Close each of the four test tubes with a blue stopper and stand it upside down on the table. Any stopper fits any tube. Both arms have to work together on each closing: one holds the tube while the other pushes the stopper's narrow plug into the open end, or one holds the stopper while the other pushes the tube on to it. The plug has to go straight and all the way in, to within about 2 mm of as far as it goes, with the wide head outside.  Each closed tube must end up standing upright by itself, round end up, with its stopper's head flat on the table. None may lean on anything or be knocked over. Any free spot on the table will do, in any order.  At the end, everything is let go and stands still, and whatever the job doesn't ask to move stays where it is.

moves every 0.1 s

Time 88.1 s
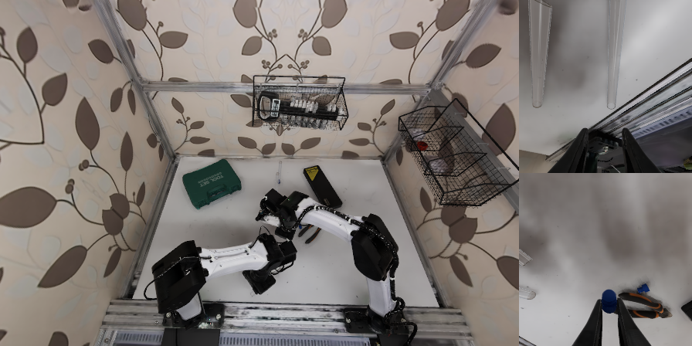C552 R520714344501599513541487591014 L488715295480597487561501420036

R498487524511512519490 L521511507
R500489520510511518490 L520511507
R501486521510512518490 L518513506
R496485520511511518490 L515512504
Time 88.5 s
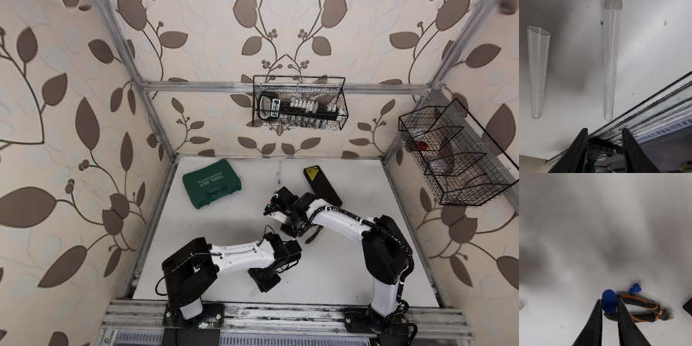C552 R524714348493598520551486585014 L492718297481597487561501421036

R495486517510509517490 L513511503
R494487516509508515490 L512510503
R493487515508507513490 L511508503
R494487513508508514490 L510509502
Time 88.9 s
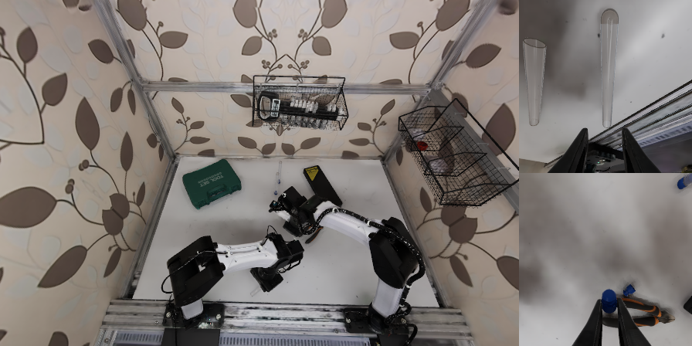C552 R525714351487596526557485581014 L494719298481597487561501420036

R495487512509509515490 L509511501
R497487512510510516490 L508513501
R494485513510508516490 L507512501
R491484513508506513490 L505510500
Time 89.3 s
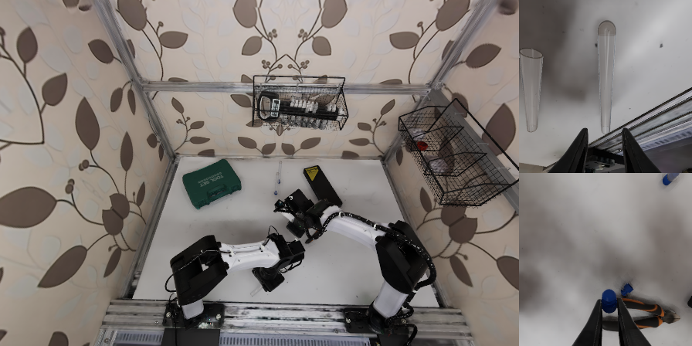C552 R528714351483593532564485576014 L496721298482597487561501420036

R489484512506504511490 L503508500
R489485510505503509490 L502507499
R490486508505502509490 L502507499
R491486508504502508490 L501507499
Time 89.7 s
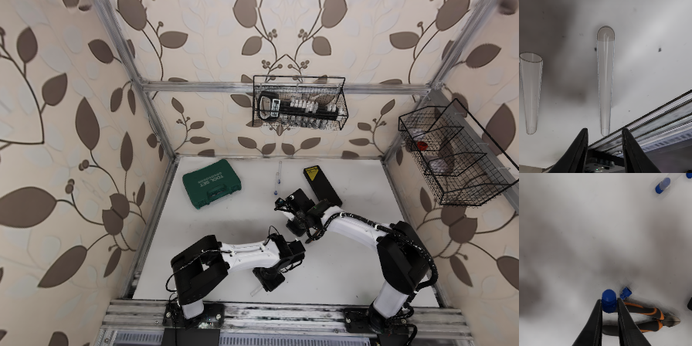C552 R526713353480592535565486574014 L496722298482598488561501421036

R492488506504501507490 L501506498
R495492504502501504490 L500504498
R497497501 L500502498
L499502498
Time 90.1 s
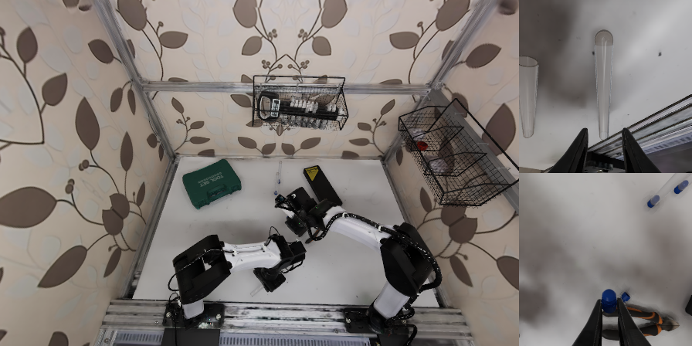C552 R525710354476590537567487573014 L497723298482598487561501421036

L498501499
L498501499
hold
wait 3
L498504499
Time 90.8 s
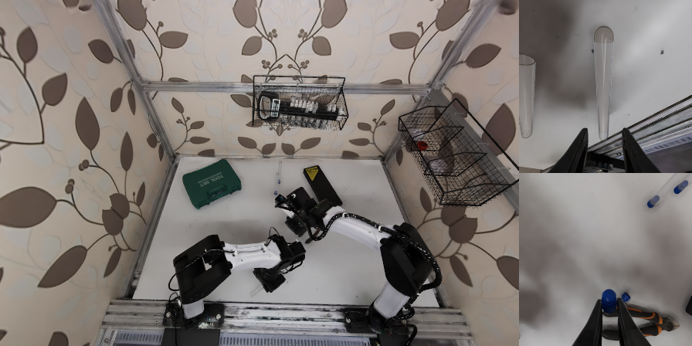C552 R525710355476590537567488573014 L496723298482597487561501421036

L496508498
L495510498
L497510499
L501507500
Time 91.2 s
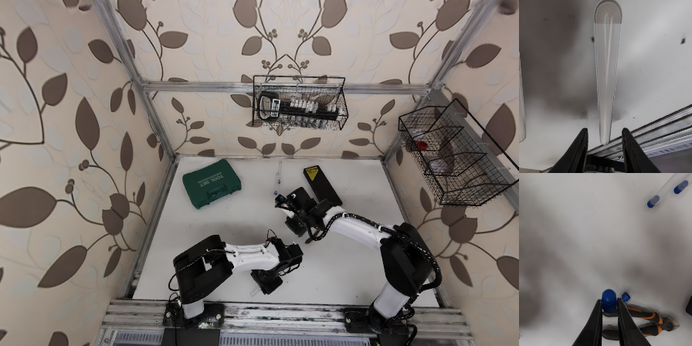C552 R525710355476590537567488573014 L494726297480597486561501421036

L502507501
L503507501
L502509501
L502507501
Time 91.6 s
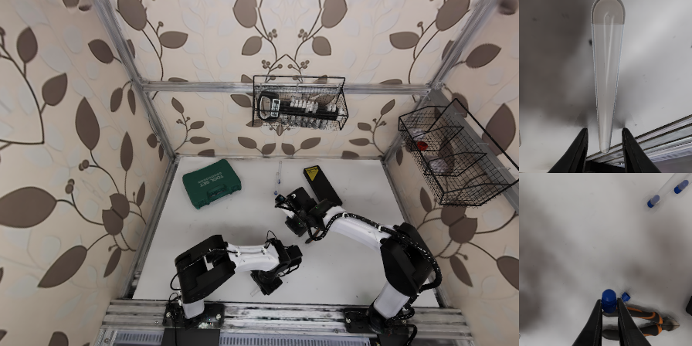C552 R525710354476590537567488573014 L494728297481597486561501421036

L503504501
L503502501
L502501501
hold
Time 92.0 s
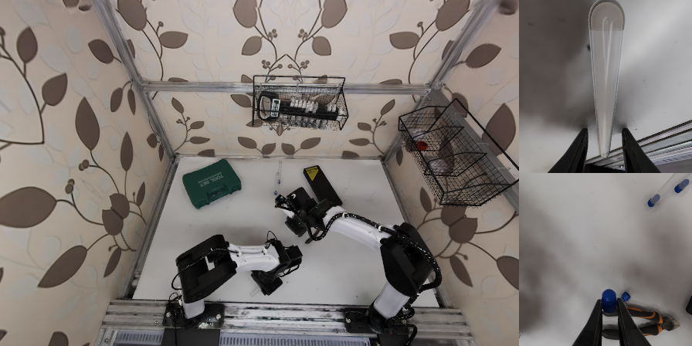C552 R525710354476590537567488573014 L494729297482597487561501421036

hold
hold
L500500500500501500464
L500500500500501500464
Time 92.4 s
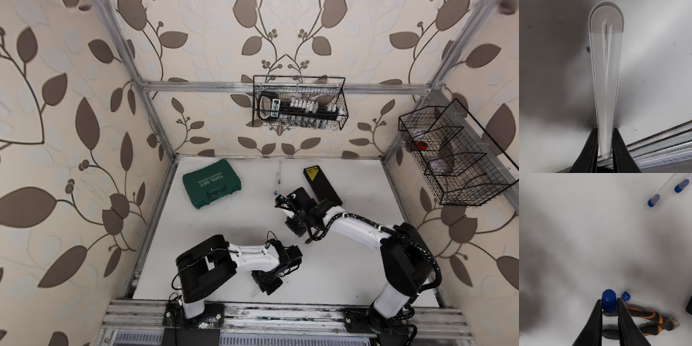C552 R525710354476590537567488573014 L495729297482597487561501421014

L500500500500501500486
L500500500500501500487
L500500500500501500487
hold
R498495503502500503490 L500487501
R495490505504500507490 L500474501
R491488509506500509490 L502468504501496493490
R487484513507500512490 L506466507503492485490
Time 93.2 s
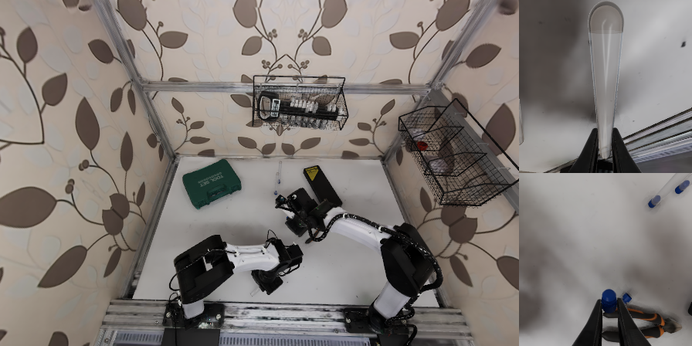C552 R524711355474589538567488573014 L495725297484598487562500421014

R483483518509500514490 L506467514504489479490
R482484520509501515490 L503473520504487478490
R480488521509501515490 L503477529505486477490
R478489523509500515490 L505478535506488475490
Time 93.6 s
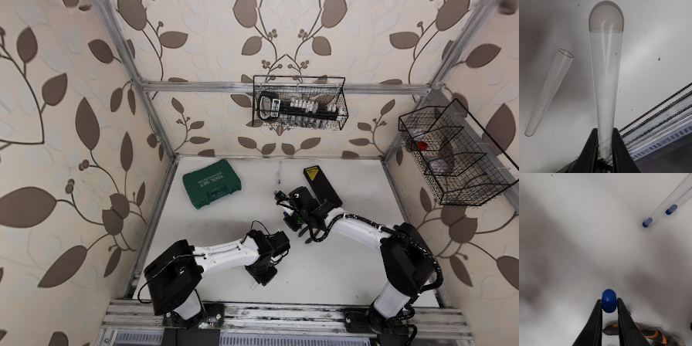C552 R520708359465582544568490572014 L494718303504599490571490431014

R476494525509500514490 L506478541508489475490
R476500525508500513490 L507478545509491475490
R481505520505500510490 L508481535508495480490
R482506519505500510490 L508482536509497480490
